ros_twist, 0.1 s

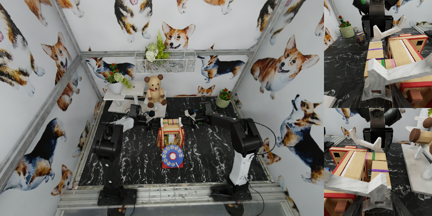R 383 -61 148, 0 97 -22, 100 2 8, 42. L 382 70 145, 3 -97 -26, -100 0 -9, 42. Camera -130 71 884, 65 -2 -76, -3 -100 0

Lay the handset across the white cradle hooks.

right_twist: {linear: {x: 0.000, y: -0.076, z: 0.014}, angular: {x: -0.03, y: 0.03, z: -0.03}}
right_gripper: {position: 0.042}
left_twist: {linear: {x: -0.002, y: 0.069, z: 0.020}, angular: {x: 0.00, y: 0.00, z: 0.00}}
left_gripper: {position: 0.043}
